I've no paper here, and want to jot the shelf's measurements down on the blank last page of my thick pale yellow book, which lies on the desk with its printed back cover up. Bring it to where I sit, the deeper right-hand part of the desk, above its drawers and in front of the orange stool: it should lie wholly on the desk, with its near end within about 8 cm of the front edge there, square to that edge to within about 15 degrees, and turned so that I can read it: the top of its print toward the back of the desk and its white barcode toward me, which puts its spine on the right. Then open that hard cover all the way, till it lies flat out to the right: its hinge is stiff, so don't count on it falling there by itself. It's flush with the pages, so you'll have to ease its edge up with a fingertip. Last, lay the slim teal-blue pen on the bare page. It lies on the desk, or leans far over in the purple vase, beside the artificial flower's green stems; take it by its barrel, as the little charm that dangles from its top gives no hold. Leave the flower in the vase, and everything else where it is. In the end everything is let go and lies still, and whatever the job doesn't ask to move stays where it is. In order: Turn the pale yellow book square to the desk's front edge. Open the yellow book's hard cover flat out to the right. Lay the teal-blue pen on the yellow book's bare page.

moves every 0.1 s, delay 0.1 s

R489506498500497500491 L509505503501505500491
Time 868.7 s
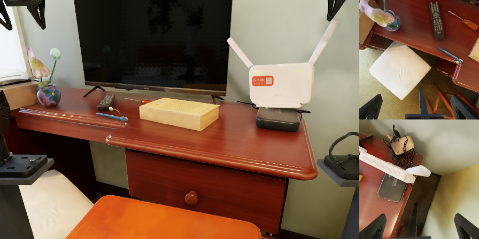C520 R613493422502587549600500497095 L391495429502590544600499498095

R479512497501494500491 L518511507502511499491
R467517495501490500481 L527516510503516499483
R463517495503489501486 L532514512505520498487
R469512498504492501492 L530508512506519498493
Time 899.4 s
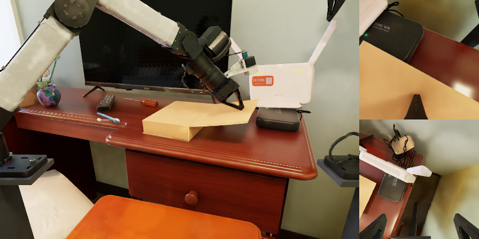C520 R613493423502588548600499497093 L545551412570571503506498400000

L506517503502497503500
L505515503501497503500
L505514503501497502500
L505515504501498502500
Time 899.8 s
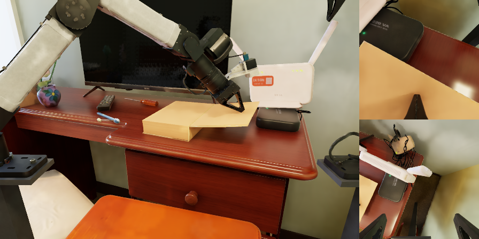C520 R613493423502588548600500497093 L545552412569572504507499400000

L505515504501498502500
L504513503501498502500
L502508502
L501501501
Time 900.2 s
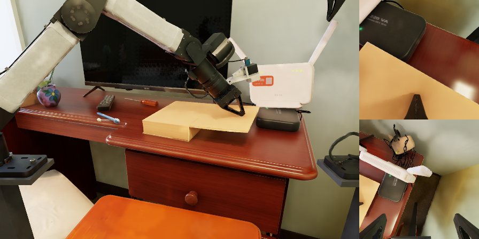C520 R613493423502588548600500497093 L546556413568573505508499400000

L500502501
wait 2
L491490503
L481479506
L468473510499496500514
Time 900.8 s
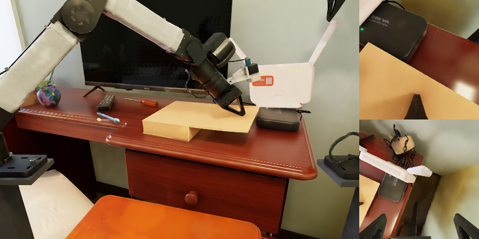C520 R613493423502588548600500497093 L546556413568573506509500400000

L458467510498492501507
L458463514498489500500
L462464515498484498500
L462472514497480499500
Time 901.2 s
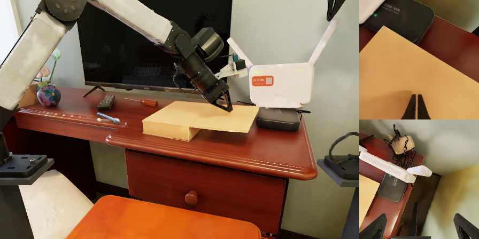C520 R613493422502587549600500497093 L534551416565576510518498402004

L461482513496476500506
L463484515496474499506
L464484517496472499507
L465481518497471498500
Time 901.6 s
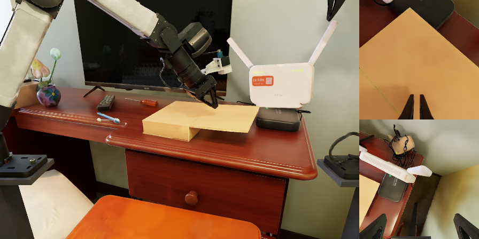C520 R613493422502587549600499497093 L525551418559579519537494407010

L466480519497471498506
L464482518497471498500
L462485517496471499506
L459488515495470500500
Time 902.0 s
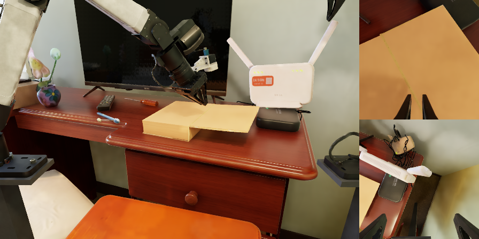C520 R613493423502587549600499497093 L516549422551580531562491422018

L458489514495470501506
L457490513495470501500
L456491513495470502505
L454491513495470502500
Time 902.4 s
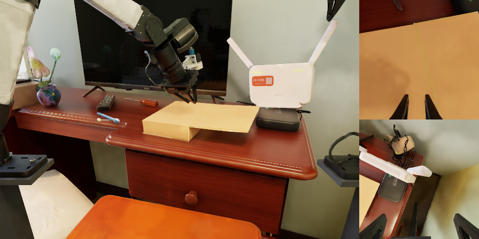C520 R613493423502587549600499497093 L507549426540583540581488443025

L453492513495470502505
L452492512495471502500
L450492511495471503506
L449493510495471503500
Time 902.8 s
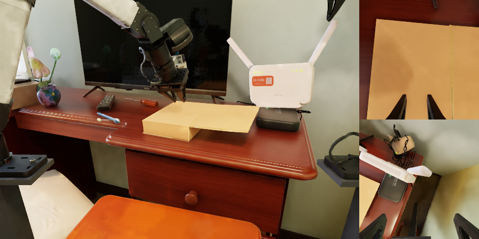C520 R613493423502587549600499497093 L498549430529585544592487464030

L447494510495471503505
L447493510495470503500
L445493510495471503500
L445493509495471504500
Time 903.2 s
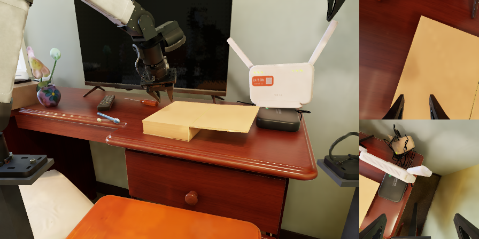C520 R613493423502587549600499497093 L486550434514589544599488491035

L444492510495471504505
L443491509496471504505
L443490510496472503500
L443490511496473503500
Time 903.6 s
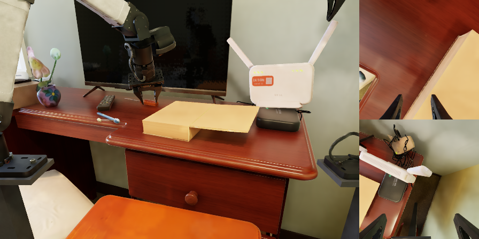C520 R613493423502587549600499497093 L470553439497592540597493523040

L455489507498480502500
L456489506498481503500
L455490506498481503500
L458490504498483503500
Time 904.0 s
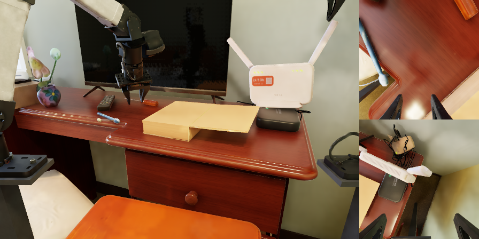C520 R613493423502587549600499497093 L459554442489593535590495542040

L455491506497483503500
L459492504497484503500
L462492503497486503500
L466493502497487503500
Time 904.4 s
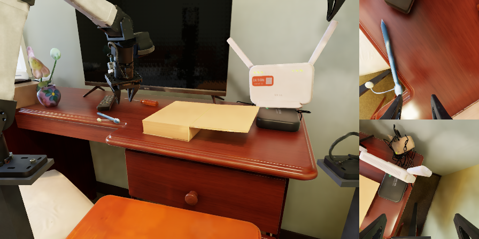C520 R613493423502587549600499497093 L448554446483594530582497557040

L476494498498492503500
L479495497498493503500
L480496496497494503500
L478497496497494504500
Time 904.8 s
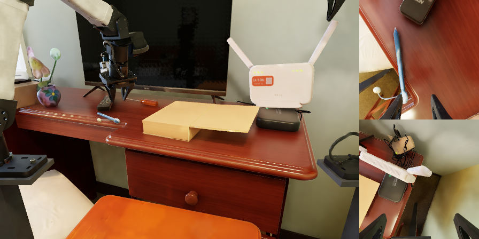C520 R613493423502587549600500497093 L444553448481594529578497563040

L477497497497494504500
L479497496497494504500
L480497497497494504500
L480498497496494504500
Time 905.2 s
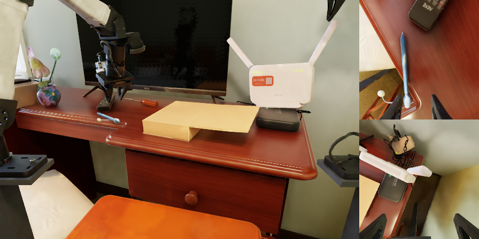C520 R613493423502587549600500497093 L441553449479594527575497566040

L482498496496495504500
L484499494496497504500
L487498492497498504500
L488498492497499503500
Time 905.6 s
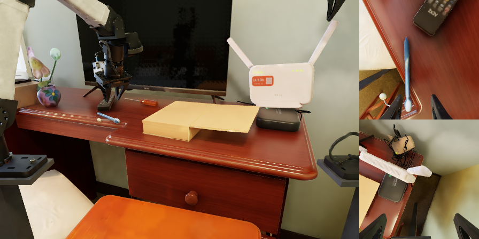C520 R613493423502587549600499497093 L439553450478594526572498569040

L488498493497499503500
L488498493497499503500
L489498493498499503500
L492498494498500503500
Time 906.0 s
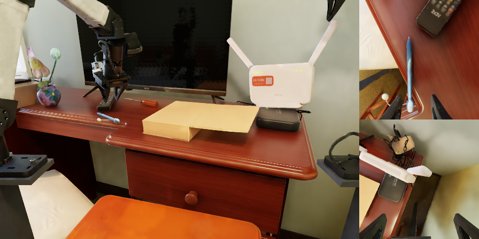C520 R613493423502587549600499497093 L438554449477594524572500570040

L495498495
L497497497
L498498498
L499498499
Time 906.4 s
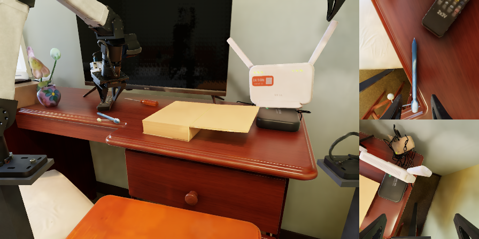C520 R613493423502587549600499497093 L436554448475594522571503570040

L500498500
L501497501
L501497502
L501498501
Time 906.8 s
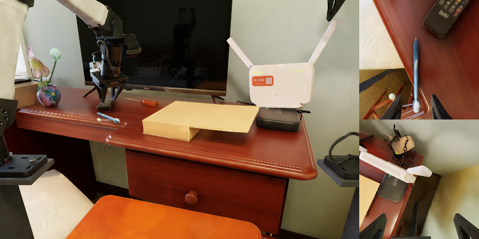C520 R613493423502587549600499497093 L436553448475594523571503570040

L501499501
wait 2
L499511501
L497522501501499499500
L497522501
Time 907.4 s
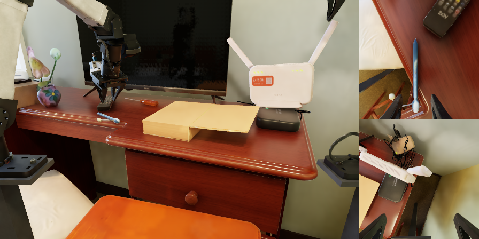C520 R613493423502587549600499497093 L436554447475594523572502570040

L497523502
L500521506
L500523504
L500523503
